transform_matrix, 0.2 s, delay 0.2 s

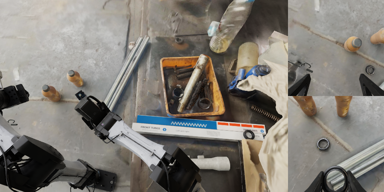R 255 289 102, 40 54 -74, 81 -59 2, 40. L 205 557 208, 39 27 -88, 59 -81 1, 85. Camera 49 16 820, 41 9 -91, 23 -97 0
right matrix: 0.427 0.810 0.402 0.255 0.607 -0.587 0.536 0.289 0.670 0.016 -0.742 0.102; gripper: 0.040
left matrix: 0.706 0.591 0.390 0.205 0.524 -0.807 0.273 0.557 0.476 0.011 -0.879 0.208; gripper: 0.085

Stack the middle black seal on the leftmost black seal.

right matrix: 0.302 0.916 0.265 0.257 0.688 -0.401 0.605 0.350 0.660 0.000 -0.751 0.064; gripper: 0.029
left matrix: 0.707 0.591 0.389 0.205 0.525 -0.807 0.272 0.557 0.475 0.012 -0.880 0.208
